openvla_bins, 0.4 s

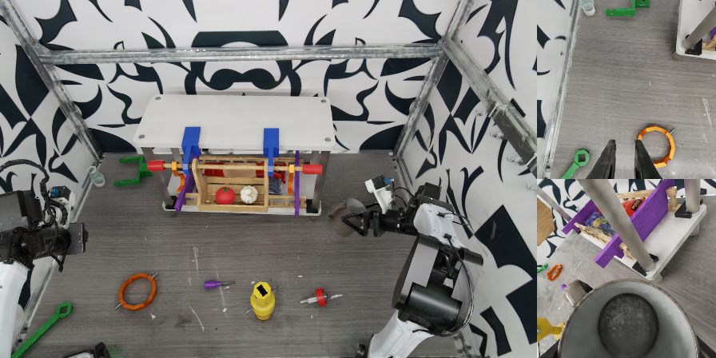R 230 98 864, -77 -6 64, 64 -17 75, 82. L -447 134 754, -6 8 100, 99 -8 6, 18. Camera 889, -1 -63 -77

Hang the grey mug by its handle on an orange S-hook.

98 138 96 116 109 155 111 128 128 128 128 128 128 50
